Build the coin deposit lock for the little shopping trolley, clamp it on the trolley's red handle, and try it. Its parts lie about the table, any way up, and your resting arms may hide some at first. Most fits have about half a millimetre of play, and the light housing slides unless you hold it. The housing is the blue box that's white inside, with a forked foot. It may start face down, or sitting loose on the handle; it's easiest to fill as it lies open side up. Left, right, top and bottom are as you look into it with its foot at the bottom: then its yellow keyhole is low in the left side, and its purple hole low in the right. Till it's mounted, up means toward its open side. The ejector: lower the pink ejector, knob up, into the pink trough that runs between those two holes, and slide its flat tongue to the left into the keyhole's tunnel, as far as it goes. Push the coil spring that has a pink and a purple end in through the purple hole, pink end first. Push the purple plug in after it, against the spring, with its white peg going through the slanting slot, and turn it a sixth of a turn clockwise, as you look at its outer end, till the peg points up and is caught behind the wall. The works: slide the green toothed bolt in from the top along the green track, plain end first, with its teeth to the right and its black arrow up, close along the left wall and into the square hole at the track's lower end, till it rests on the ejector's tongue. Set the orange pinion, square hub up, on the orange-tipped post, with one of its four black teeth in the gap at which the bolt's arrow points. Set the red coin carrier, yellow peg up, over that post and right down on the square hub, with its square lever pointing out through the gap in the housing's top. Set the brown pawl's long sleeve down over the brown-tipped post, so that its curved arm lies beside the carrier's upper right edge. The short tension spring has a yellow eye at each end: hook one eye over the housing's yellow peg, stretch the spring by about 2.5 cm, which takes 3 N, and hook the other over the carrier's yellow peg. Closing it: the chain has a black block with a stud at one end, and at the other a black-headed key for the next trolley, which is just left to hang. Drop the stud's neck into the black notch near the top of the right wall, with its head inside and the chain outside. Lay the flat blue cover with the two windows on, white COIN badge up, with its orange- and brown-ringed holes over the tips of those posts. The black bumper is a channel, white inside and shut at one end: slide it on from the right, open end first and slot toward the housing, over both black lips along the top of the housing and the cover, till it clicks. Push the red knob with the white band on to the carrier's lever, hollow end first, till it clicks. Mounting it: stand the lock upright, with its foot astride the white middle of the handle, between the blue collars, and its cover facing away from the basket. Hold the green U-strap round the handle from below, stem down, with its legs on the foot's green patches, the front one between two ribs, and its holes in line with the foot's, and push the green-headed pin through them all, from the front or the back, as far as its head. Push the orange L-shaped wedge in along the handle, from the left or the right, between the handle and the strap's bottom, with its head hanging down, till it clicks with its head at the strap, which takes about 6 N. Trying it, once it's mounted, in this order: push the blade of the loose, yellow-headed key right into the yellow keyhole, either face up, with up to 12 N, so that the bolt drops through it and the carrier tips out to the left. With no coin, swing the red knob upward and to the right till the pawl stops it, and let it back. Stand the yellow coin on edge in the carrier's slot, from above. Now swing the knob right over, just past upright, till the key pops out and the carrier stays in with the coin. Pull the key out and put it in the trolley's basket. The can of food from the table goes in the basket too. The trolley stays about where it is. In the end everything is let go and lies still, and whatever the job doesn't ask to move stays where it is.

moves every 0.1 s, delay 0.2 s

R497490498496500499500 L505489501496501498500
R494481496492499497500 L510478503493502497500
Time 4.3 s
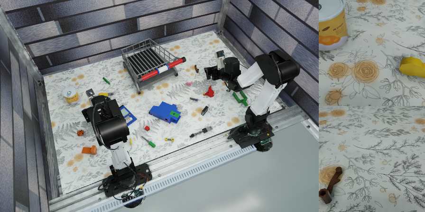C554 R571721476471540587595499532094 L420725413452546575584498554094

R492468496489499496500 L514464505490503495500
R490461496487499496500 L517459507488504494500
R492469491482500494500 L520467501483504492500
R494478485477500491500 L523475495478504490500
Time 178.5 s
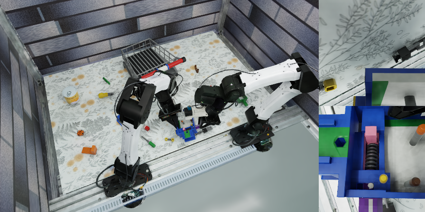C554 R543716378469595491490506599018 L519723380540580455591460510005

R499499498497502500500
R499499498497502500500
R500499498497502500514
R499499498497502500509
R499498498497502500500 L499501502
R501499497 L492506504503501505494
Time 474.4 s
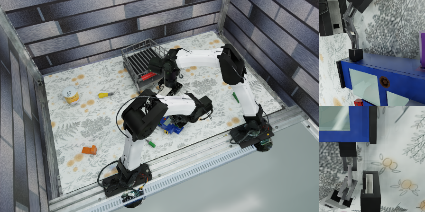C554 R510726426500600500421500561013 L510722398459574554550567446017

R490502493
R490501494
R493501496
R495500498
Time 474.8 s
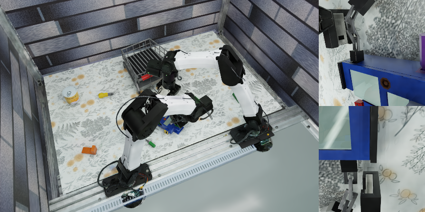C554 R508727424500600500420500561013 L510721398459574554551567446017

R496500499
R496500499
R496500499
R496500500
R496500500
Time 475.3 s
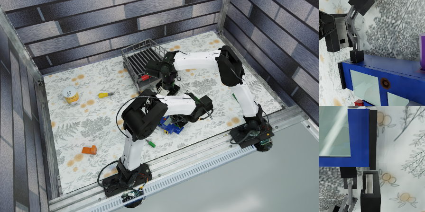C554 R508727424500600500421500561013 L510721398459574554551567446017

R497500500
R498500500
hold
hold
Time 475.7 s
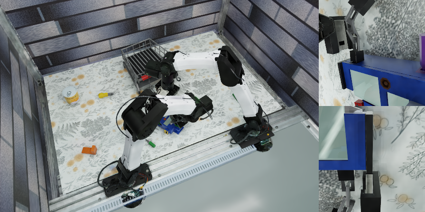C554 R507727424500600500421499561013 L510721398459574554551567446017

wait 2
R498500498
R497501496
R496501494
R496501493
R498500496
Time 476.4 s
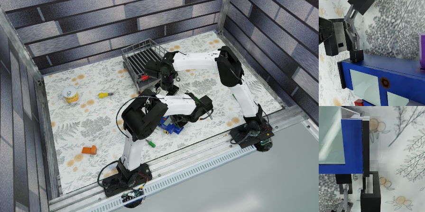C554 R506727423499600501421499561013 L510722398459574554551567446017

R499500498
hold
hold
R503500499
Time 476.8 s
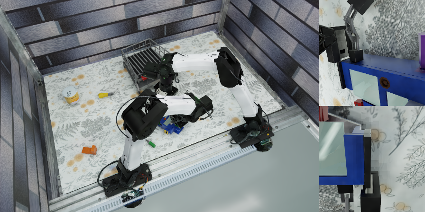C554 R505727422499600501421499561013 L510722398459574554551567446017

R505500499500500498490
R504500498
R503499497
R504502496
R504505496
R505508497
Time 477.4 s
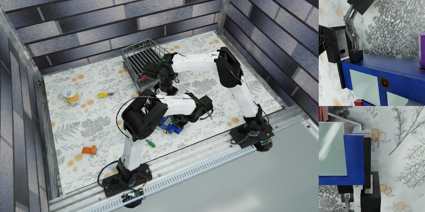C554 R505727421499600501421499561013 L510722398459574554551567446017

R506508497
R506508497499499498490
R504503497
R503499498
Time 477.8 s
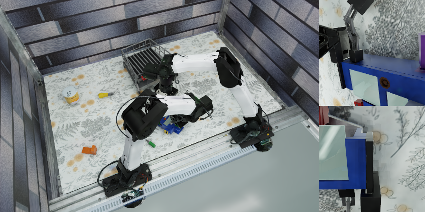C554 R506728421500600501421499561013 L510722398459574554551567446017

R502496498
R502495498
R501495498
R504499497499500499490
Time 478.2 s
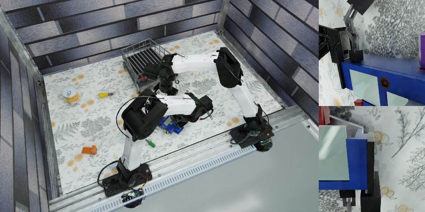C554 R505727421499600501421499561013 L510722398459574554551567446017

R505502496
R505501496499500500490
R505499495
R503498496
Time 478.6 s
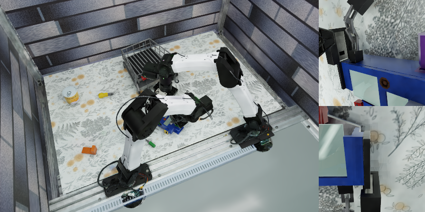C554 R505727421500600501421499561013 L510722398459574554551567446017

R502496497
R501497497499499500490
R501498497
R499498497
R497498498500499501490
R497498498
R499500498
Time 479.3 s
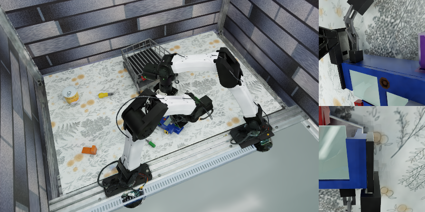C554 R505727421499600501421499561013 L510722398459574554551567446017

hold
hold
R499500498
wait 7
R502498501
R504497502
R506496503
R505496504500497501490
R505495505500496502490
R505498503500497501490
R505500502499499500490
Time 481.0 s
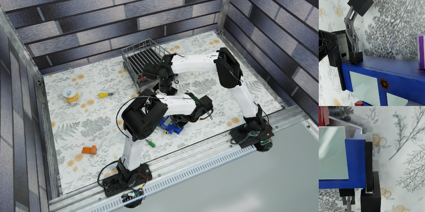C554 R505727421499600502419498559013 L510722398459574554551567446017

R505502501
R505504501499502499490
R505505500
R505505500499501498490
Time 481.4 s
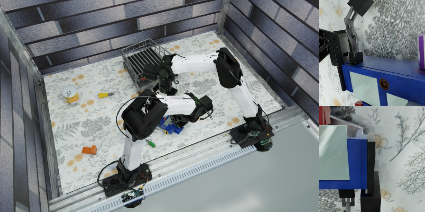C554 R505728421499600502418498558013 L510722398459574554551567446017

R506503499
R507500499
R508497498499501499490
R508495497
R509493497
R508492496
R509491496
R507492497
R504494498
R502496499
R502496499
R501496500
R501498501
R503498499
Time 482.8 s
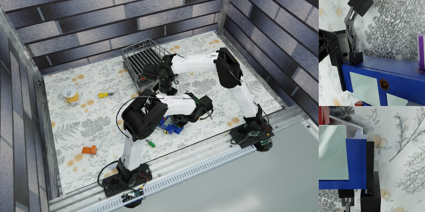C554 R504727421499600502419498558013 L510722398459574554551567446017

R505497497
R506497496
R506497496
R506496496499501500490
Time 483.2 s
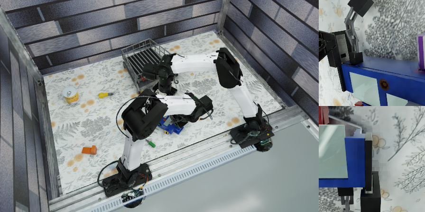C554 R504727420499600502419498558013 L510722398459574554551567446017

R503497497
R501499498
R499499499
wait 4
R499502501498500500490
R499504502497499500490
R499503502497498500490
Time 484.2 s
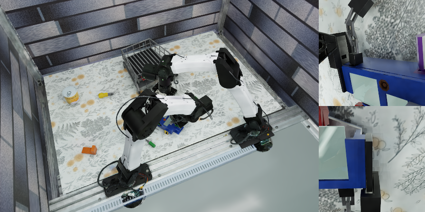C554 R504727420499600502419498558013 L510722398459574554551567446017

R500502503498497499490
R501500501499498500490
R502498499500500501490
R503498498
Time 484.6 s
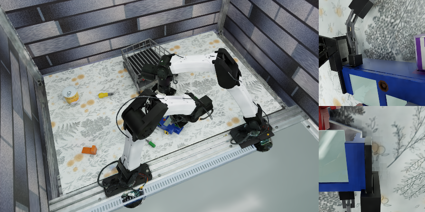C554 R503728420499600499418500557013 L510722398459574554551567446017

R504498498
R503501499500500501490
R501503501
R500504501500499500490
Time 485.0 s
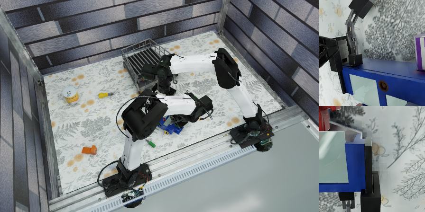C554 R503728420499600499418499557013 L510722398459574554551567446017

R501505502
R501505502499499498490
R501502502500500499490
R500499502
R500496501500500501490
R499494501
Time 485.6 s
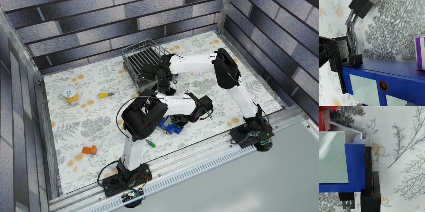C554 R503728419499600499418500557013 L510722398459574554551567446017

R499492500501500502490
R499491500
R499490500
R499493501
R498496501
R498499501
R498500501
R499503501501500501490
R501506501500500500490
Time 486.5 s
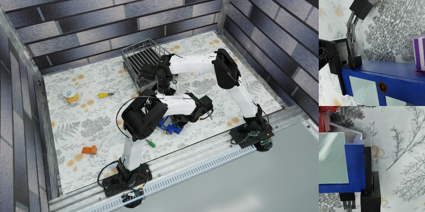C554 R502727419499600499418500557013 L510722398459574554551567446017

R502507501
R504504502501500499490
R505500503
R506498503502500499490
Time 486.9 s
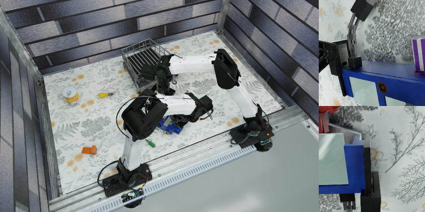C554 R502728419498600499418499557013 L510722398459574554551567446017

R505498503
R505498503
R505498503
R505498503
R505498503
R505498503
R505498503
R504498503
R504498502
R504498502
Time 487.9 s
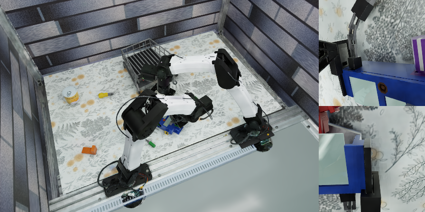C554 R502728419498600500418498557013 L510722398459574554551567446017

R503498501
R503499501
R502499500
R502499499
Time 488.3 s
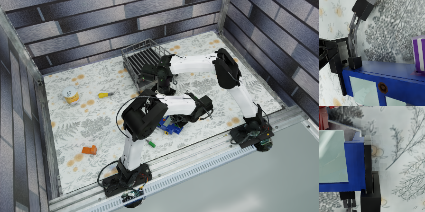C554 R503728419498600501418498557013 L510722398459574554551567446017

R501499499
R501499499
hold
hold
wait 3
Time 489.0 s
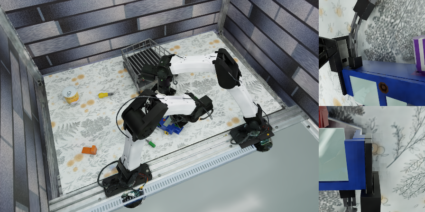C554 R503727419499600501418499557013 L510722398459574554551567446017

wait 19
R500496503
R501492507501499502490
R502492508
R502493509
R500498506501500501490
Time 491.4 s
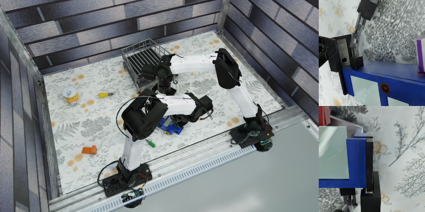C554 R504726420499600501417499556013 L510722398459574554551567446017

R499504502
R497507499501501499490
R497508498
R497508500
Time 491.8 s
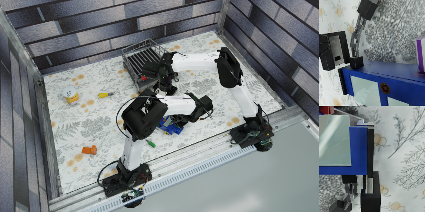C554 R504725420499600500417499556013 L510722398459574554551567446017

R497508501
R497508501
R497508501
R497508501
R497508501
R498507501
R498507501
R499507502
R500505502
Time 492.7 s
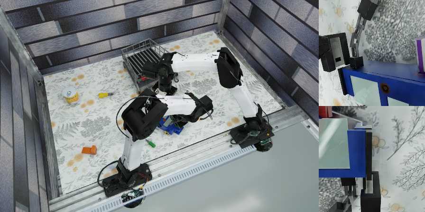C554 R504725420498600501418498557013 L510722398459574554551567446017

R501502502
hold
hold
hold
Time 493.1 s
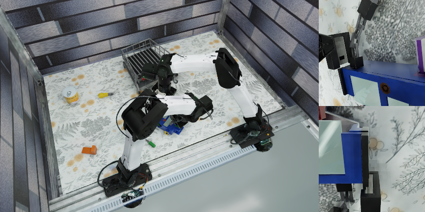C554 R503727421499600501418498557013 L510722398459574554551567446017

hold
L491493490499500500500
L482486480497500500500
L473480470495499499500
L477480473495499498500
L476482472493498498500
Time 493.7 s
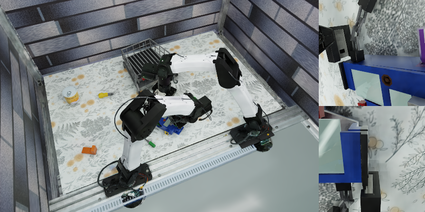C554 R503727421499600502418498557013 L507719394459575552550566445017

L473486469491498498500
L467485464489498499500
L472487470491498498500
L472488470489498497500
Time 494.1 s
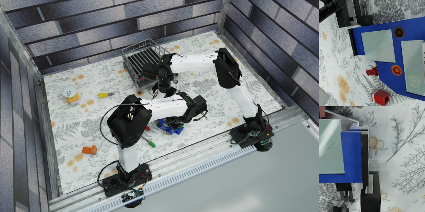C554 R504727421499600501418498557013 L500713387461579548552562441017

L468491469485498497500
L462490465482498496500
L471492472486499497500
L471494470484500495500
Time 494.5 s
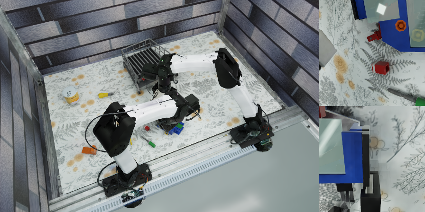C554 R504727421499600501418499557013 L492708380464584540557554438017

L469496467480500493500
L471497471482500493500
L472496469481501489500
L474498469479503487500
